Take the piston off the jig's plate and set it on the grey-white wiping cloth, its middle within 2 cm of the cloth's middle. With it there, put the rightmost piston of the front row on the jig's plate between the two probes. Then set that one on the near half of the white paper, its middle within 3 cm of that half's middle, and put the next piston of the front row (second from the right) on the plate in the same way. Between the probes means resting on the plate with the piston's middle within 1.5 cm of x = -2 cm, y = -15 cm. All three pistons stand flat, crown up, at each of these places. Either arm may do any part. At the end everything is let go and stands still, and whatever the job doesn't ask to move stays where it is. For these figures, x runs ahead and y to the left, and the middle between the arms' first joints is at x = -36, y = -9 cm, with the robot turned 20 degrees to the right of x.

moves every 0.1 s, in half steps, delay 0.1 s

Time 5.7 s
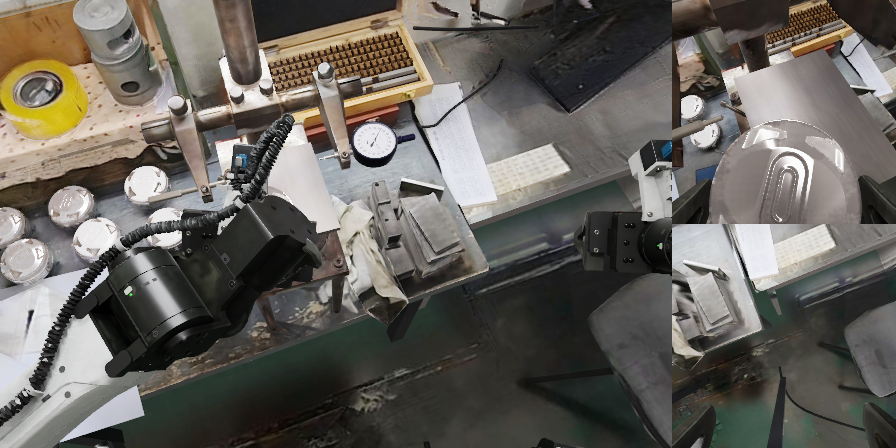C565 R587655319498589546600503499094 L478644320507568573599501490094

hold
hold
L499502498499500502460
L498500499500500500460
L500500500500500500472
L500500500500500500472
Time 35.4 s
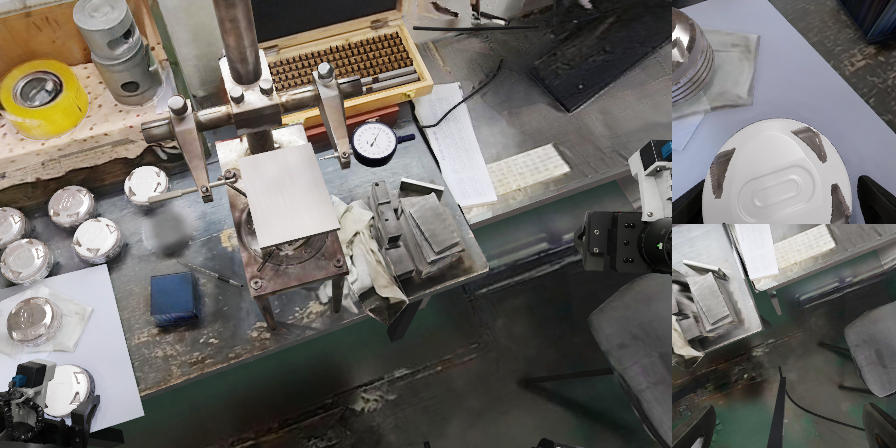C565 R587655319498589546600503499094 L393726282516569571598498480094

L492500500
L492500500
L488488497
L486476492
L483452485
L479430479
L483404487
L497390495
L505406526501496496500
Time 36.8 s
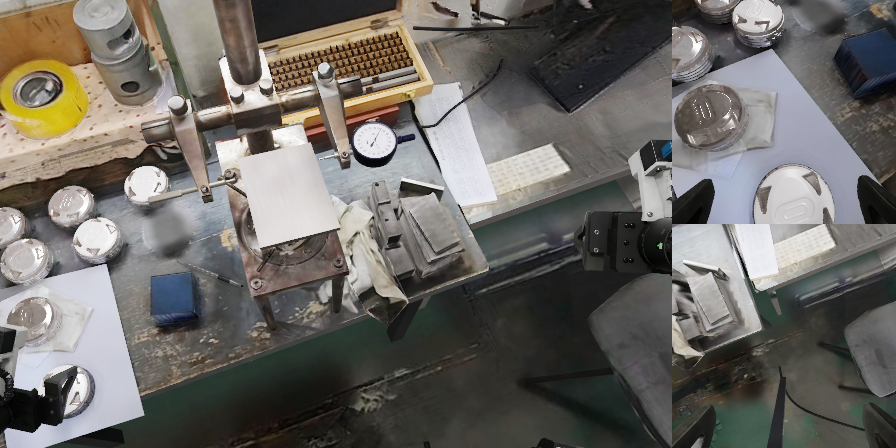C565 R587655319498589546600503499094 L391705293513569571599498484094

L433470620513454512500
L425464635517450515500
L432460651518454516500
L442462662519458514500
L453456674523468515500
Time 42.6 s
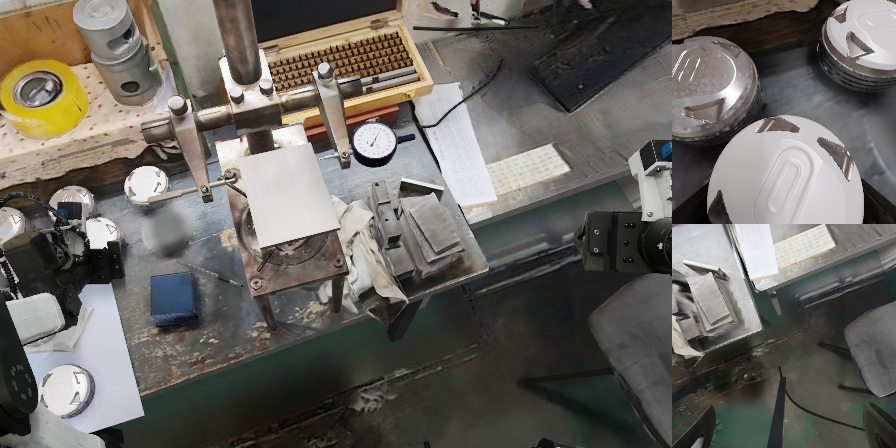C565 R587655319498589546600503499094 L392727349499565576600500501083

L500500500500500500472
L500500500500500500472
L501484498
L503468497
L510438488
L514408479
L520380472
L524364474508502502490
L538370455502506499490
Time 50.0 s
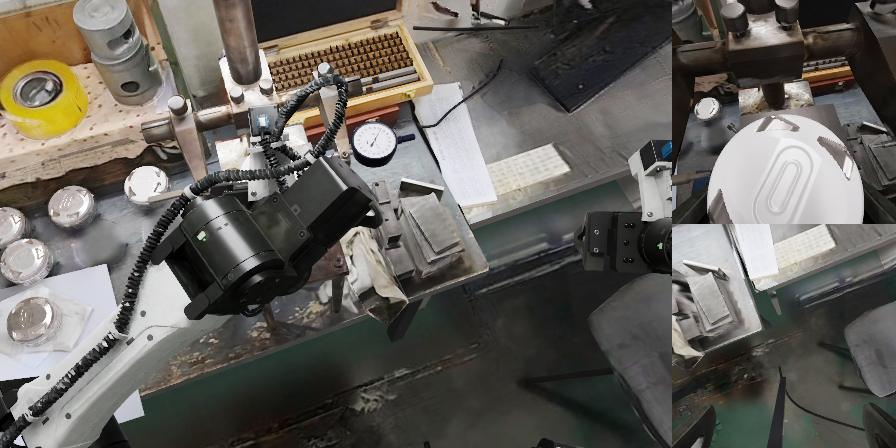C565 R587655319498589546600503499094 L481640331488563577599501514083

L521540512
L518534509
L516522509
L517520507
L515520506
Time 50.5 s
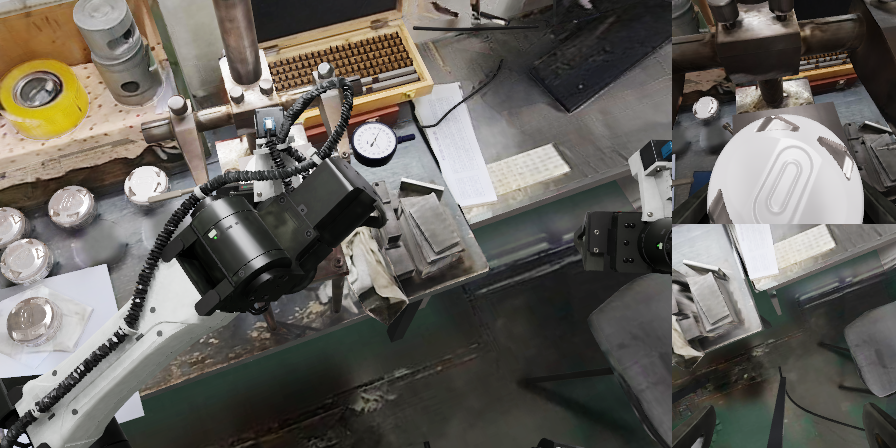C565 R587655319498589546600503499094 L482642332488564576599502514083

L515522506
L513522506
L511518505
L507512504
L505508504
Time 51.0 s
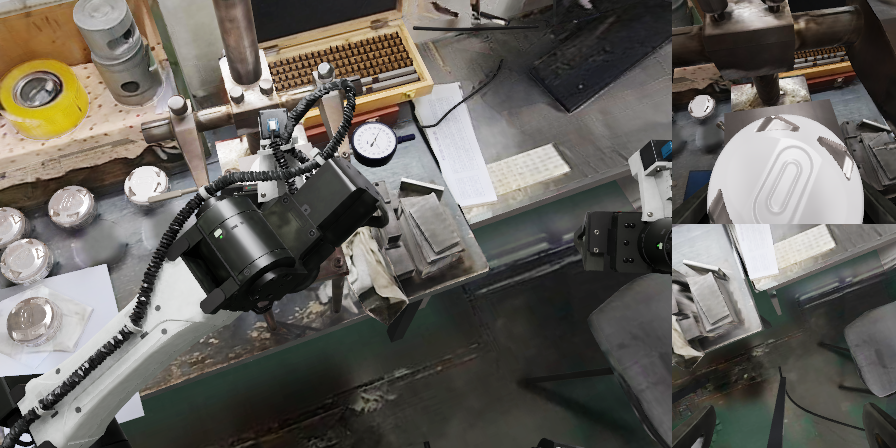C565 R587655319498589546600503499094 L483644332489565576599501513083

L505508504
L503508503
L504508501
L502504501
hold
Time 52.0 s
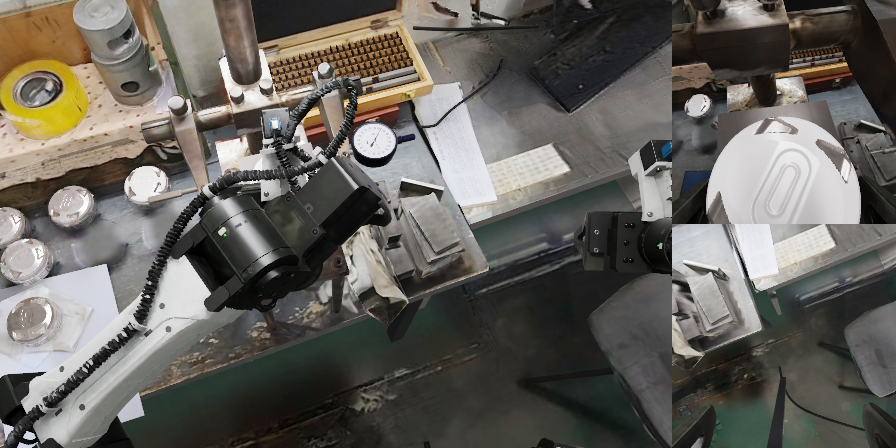C565 R587655319498589546600503499094 L484644333489564576599500514094

L499504498
L497502497
L497502497
L497502497
L497498489
L499498483499504502500
L499494475499506502500
L498494470499508504500
L497488460499510502500
L493482450501514502500
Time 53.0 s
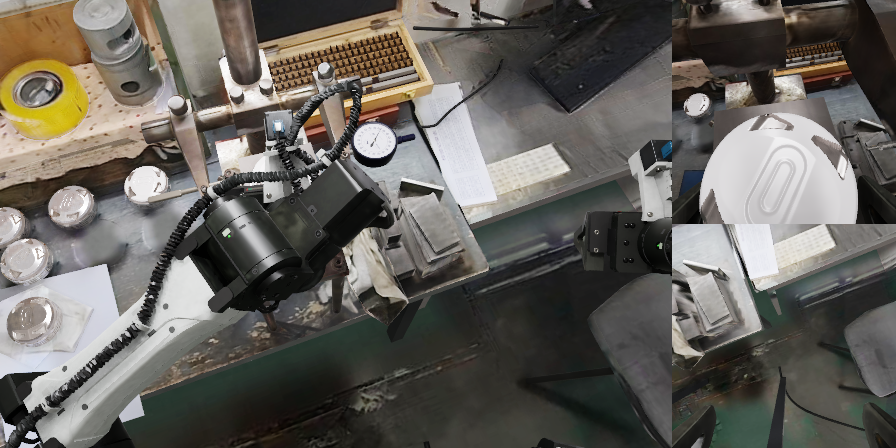C565 R587655319498589546600503499094 L486646332490565575599501513094

L486468438502518501500
L483456429504522501500
L479450419506526500500
L475456412506530502500
L473468420503526503500
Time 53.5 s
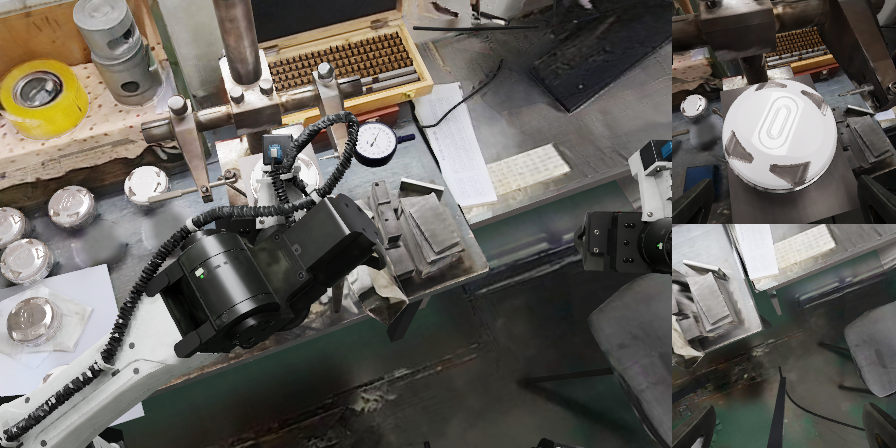C565 R587655319498589546600503499094 L485640320499563577600500501094

L475474435503522503500
L480488459501514504500
L484498475500510506500
L488502484500506506500
L488500484500506506500
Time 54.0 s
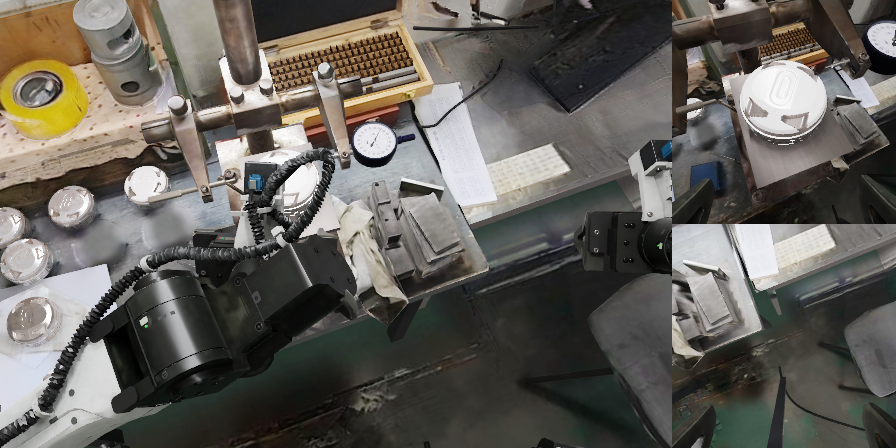C565 R587655319498589546600503499094 L483637314505562578600500494094

L488496484501506504500
L488494484501506502500
L487494486
L490494491
L495496496
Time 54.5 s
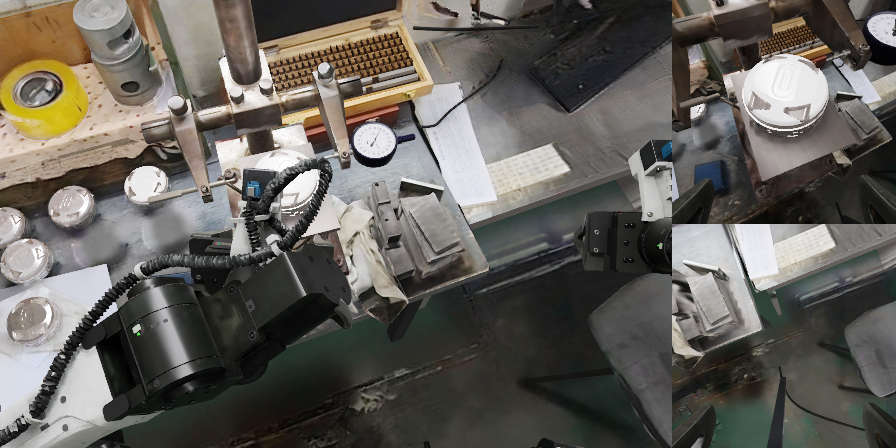C565 R587655319498589546600503499094 L482637312506562579600500492094

hold
L502506501
L502504501
L502504501
hold
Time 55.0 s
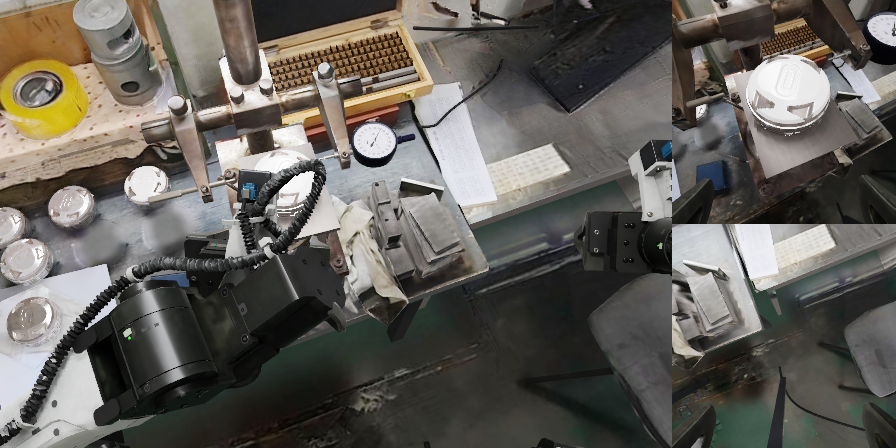C565 R587655319498589546600503499094 L482637312506562579600501491094

hold
hold
hold
hold
hold
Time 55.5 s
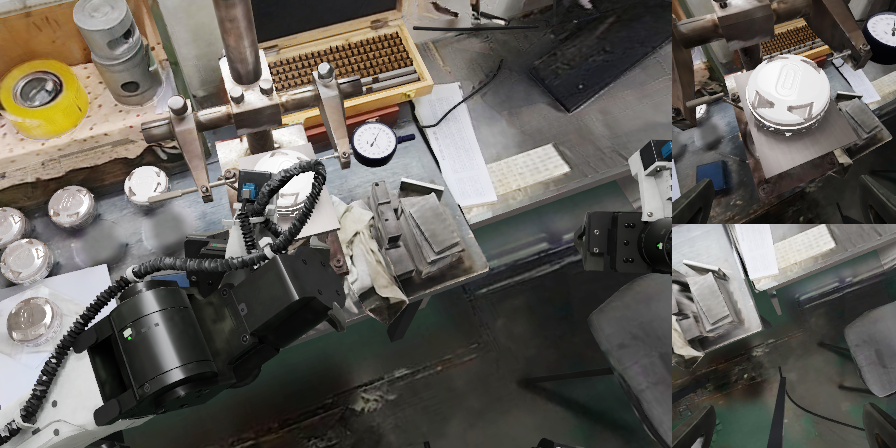C565 R587655319498589546600503499094 L482637312506562578600501491094

hold
hold
hold
hold
hold
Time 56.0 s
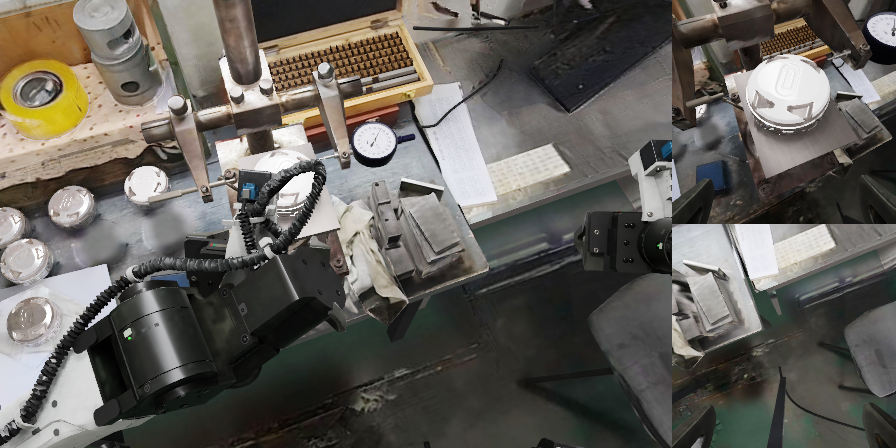C565 R587655319498589546600503499094 L482637312506562578600501491094

hold
hold
hold
hold
hold
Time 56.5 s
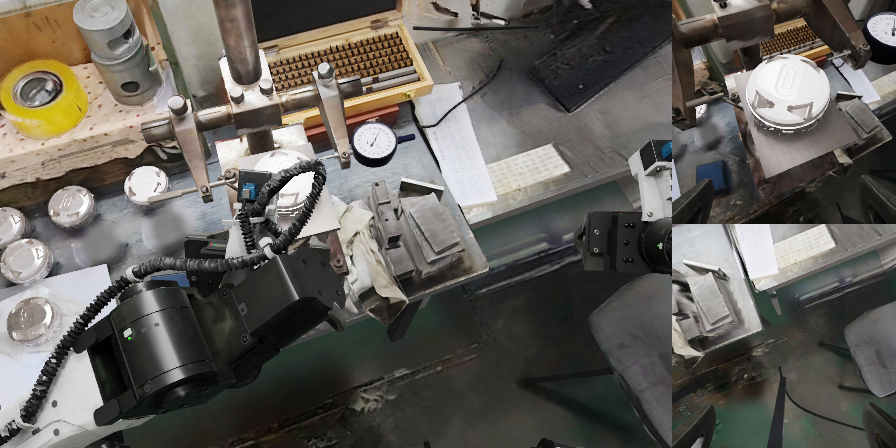C565 R587655319498589546600503499094 L482637312506562578600501491094

done
